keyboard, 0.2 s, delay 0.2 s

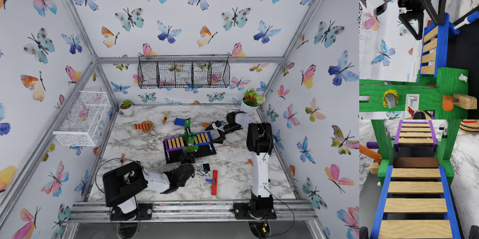R 189 809 524, -91 37 -18, -19 -1 98, 94. L 70 762 376, 39 26 88, 16 93 -34, 0. Camera 881, 0 78 63, 100 0 0

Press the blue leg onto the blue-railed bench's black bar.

R> a1 f1 s1 L> d25 f10 w10 k2 e3 j2
